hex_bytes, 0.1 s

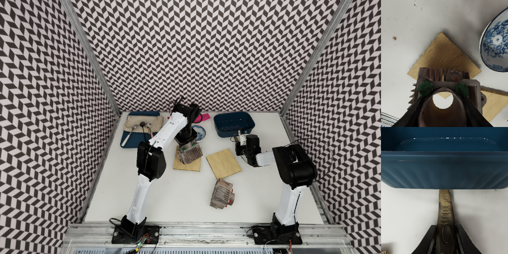R 286 884 581, -14 62 77, 98 0 19, 23. L -31 769 512, -2 100 2, 80 1 60, 54. Camera 899, -1 78 63, 100 1 0

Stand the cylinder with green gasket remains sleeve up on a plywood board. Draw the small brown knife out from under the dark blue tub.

800800800800800800E787F47F485C8207EC8088A4
